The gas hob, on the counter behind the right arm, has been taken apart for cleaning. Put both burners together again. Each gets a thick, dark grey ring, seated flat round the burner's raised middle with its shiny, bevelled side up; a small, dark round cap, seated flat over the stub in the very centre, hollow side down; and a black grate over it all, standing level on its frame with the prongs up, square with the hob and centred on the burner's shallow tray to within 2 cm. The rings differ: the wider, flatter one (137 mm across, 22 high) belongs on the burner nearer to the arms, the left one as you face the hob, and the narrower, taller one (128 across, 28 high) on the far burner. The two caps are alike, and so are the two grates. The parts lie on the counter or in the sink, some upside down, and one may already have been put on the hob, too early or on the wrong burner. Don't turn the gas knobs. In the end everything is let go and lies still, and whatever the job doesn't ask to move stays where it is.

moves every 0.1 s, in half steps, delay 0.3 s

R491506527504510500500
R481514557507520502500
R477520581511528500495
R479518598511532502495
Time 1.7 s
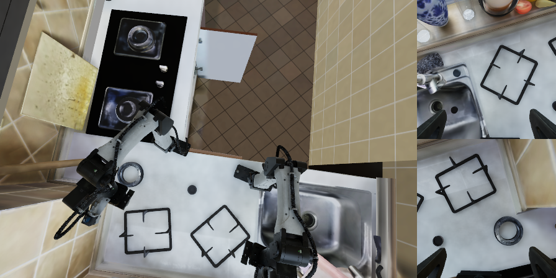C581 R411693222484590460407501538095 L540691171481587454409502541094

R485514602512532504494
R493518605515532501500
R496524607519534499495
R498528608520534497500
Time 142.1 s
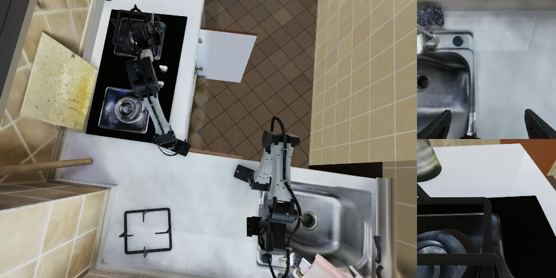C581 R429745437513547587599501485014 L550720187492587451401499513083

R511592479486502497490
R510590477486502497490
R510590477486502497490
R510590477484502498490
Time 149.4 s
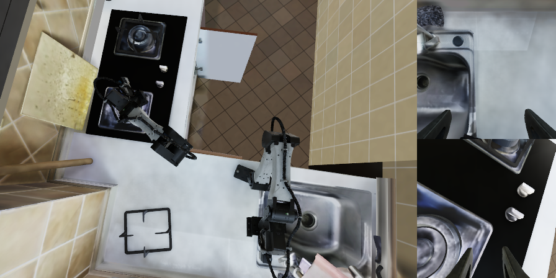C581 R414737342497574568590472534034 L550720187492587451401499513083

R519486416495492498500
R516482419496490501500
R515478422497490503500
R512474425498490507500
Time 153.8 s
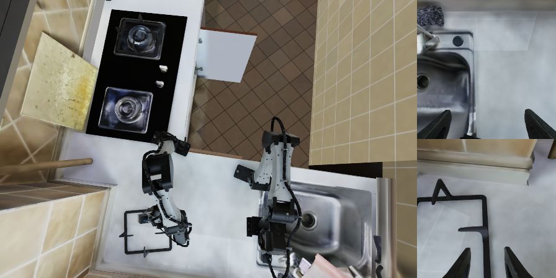C581 R428744202418557499498499600039 L550720187492587451401499513083

R495498498504492516500
R496494500504492516500
R496488501504492516500
R496482501504492516500
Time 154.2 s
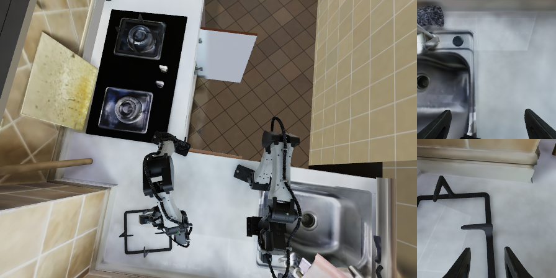C581 R428747200418557498497500600039 L550720187492587451401499513083

R494482502506494515500
R495482504506494515500
R495482504506494515500
R495482504505494513500
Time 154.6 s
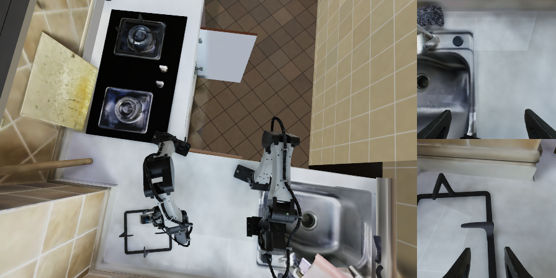C581 R428748200417556497497501600039 L550720187492587451401499513083

R496486506506496511500
R494490507507498506500
R497494508506500504500
R498496507
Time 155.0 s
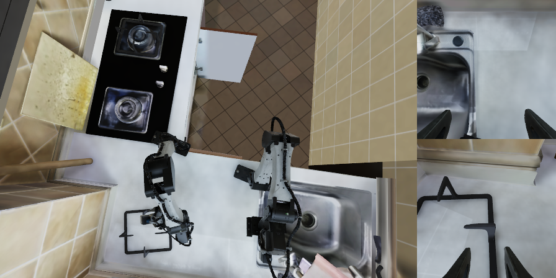C581 R428747199415553495495501600039 L550720187492587451401499513083

R500498504
hold
hold
hold
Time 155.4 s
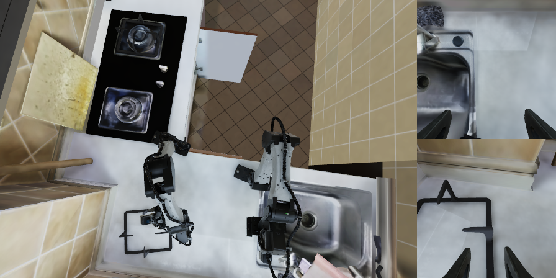C581 R427745200414551496494498600039 L550720187492587451401499513083

hold
hold
hold
hold
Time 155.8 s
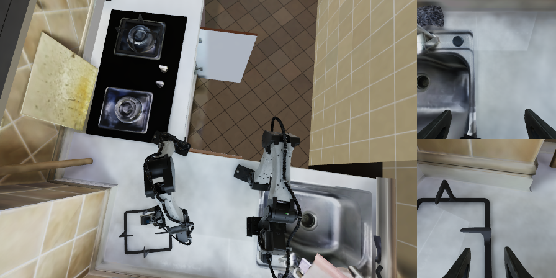C581 R427745201414550496494497600039 L550720187492587451401499513083

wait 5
R502522499
R503544501
R503564501
R501576502
R494570502
R491560499492500497500
R481544496492500497500
R473534495495498498500
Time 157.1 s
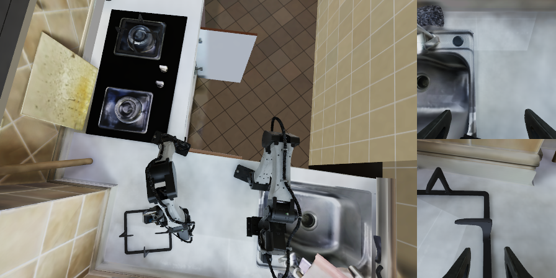C581 R428753201413550498494494600039 L550720187492587451401499513083

R464526496
R459518499
R467510498
R471504496
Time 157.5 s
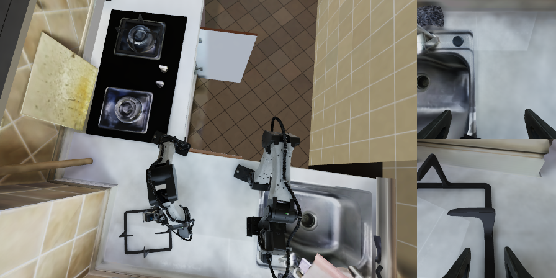C581 R426759200414551496493497600039 L550720187492587451401499513083

R473498495
R471496498
R476494498
R477490496494500500500
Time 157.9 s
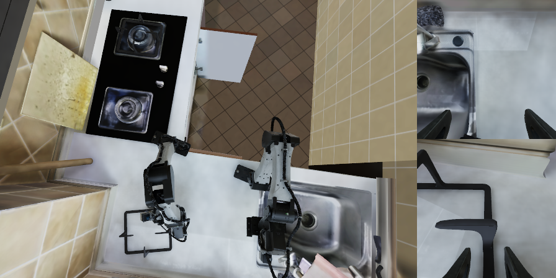C581 R422761200414551497493495600039 L550720187492587451401499513083

R474486495492500501500
R471484496492500501500
R476484498492500501500
R481482496492500501500
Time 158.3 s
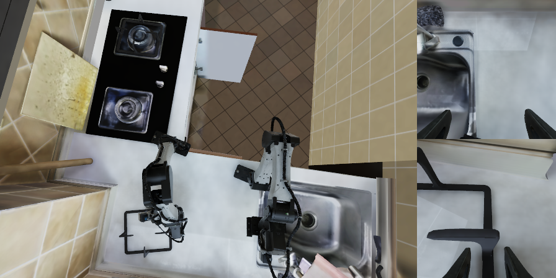C581 R420762200414552497493494600039 L550720187492587451401499513083

R489478493490498502500
R489478493490500502500
R490478495488500502500
R490478495488500502500
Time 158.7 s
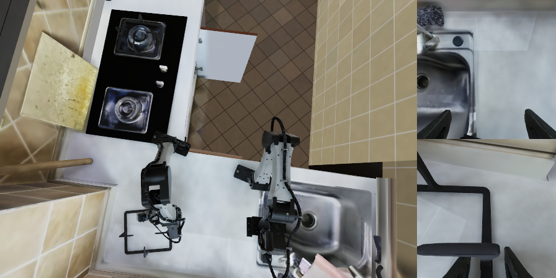C581 R418763200414552498493493600039 L550720187492587451401499513083

R490480495490500502500
R492486495494500502500
R495494498
hold
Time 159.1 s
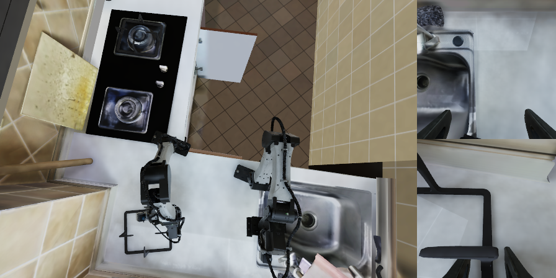C581 R418761200415552496493496600039 L550720187492587451401499513083

hold
hold
hold
hold
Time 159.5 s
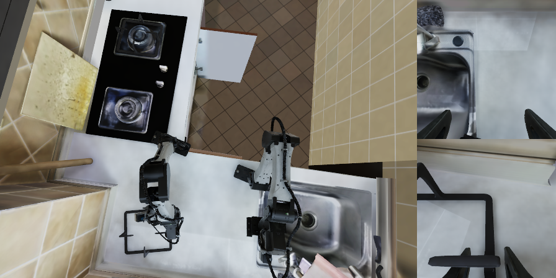C581 R417760200414551495493498600039 L550720187492587451401499513083

R501502502500500500462
R501502502500500500462
R501502502500500500484
R500502500499500498487
R500502500499500498487
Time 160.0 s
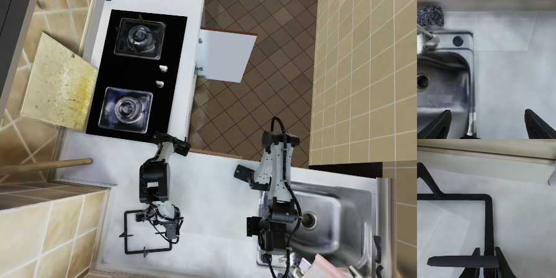C581 R417760200414551495493497600016 L550720187492587451401499513083

R500502500499500498487
hold
hold
hold
hold
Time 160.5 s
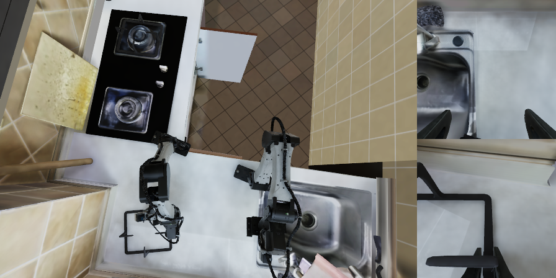C581 R417760200414551495493497600014 L550720187492587451401499513083

R500470500
R500438500
R502408499
R501382497
R498364488493502505490
R495348476484502508490
R492368469476504511490
R491390465472504515490
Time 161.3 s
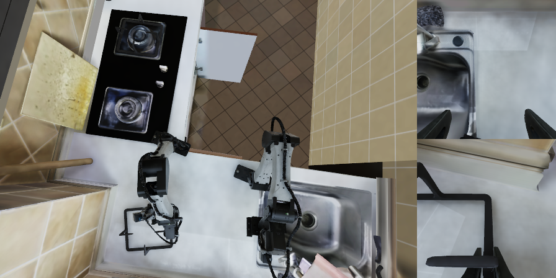C581 R417755203417555499491488599014 L550720187492587451401499513083

R489412466470506516490
R490426468470506516490
R491426465468506517490
R490428461465506515490
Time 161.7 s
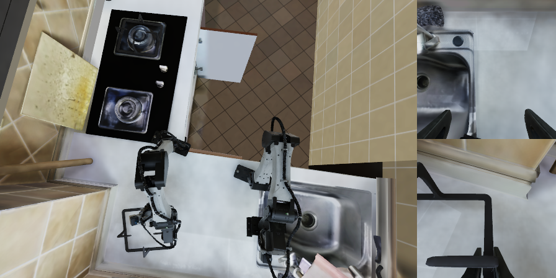C581 R418746204418557501490484598014 L550720187492587451401499513083

R490430461465506515490
R490438468470504516490
R490452478476504516490
R491470488486502514490
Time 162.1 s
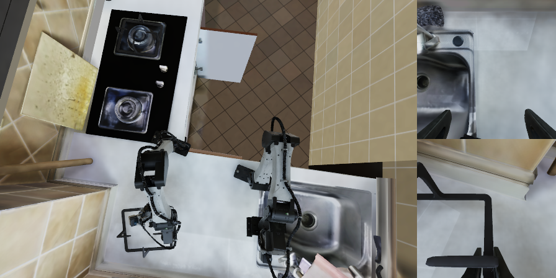C581 R418745204418557501490483598014 L550720187492587451401499513083

R493488494495500510490
R497496497500500506490
hold
hold
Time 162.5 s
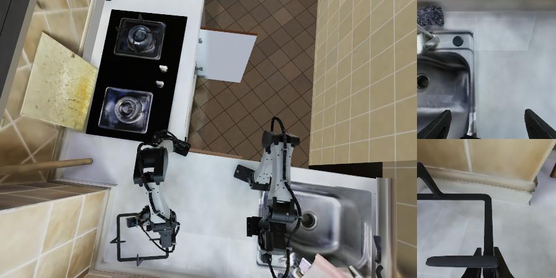C581 R417737200416554496493496600014 L550720187492587451401499513083

R499504498
R499506498
R499506498
R498488522
